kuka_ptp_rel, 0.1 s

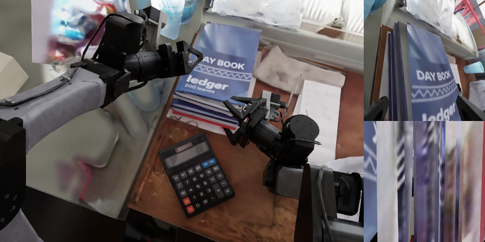R joints 9 132 61 64 -61 88, 457 -6 66, 35 93 -6, -11 -2 -99, 78. L joints -4 107 71 3 27 -33, 510 120 135, 70 -50 -50, -7 -75 66, 92. Camera 112 -23 697, 40 15 -90, 34 -94 0

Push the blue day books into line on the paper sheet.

R: PTP_REL {A1 0.00, A2 0.27, A3 0.05, A4 0.32, A5 -0.01, A6 -0.03}
R: GRIP(66.7)
L: PTP_REL {A1 -0.09, A2 0.11, A3 -0.15, A4 1.55, A5 0.61, A6 -0.19}
L: GRIP(91.9)
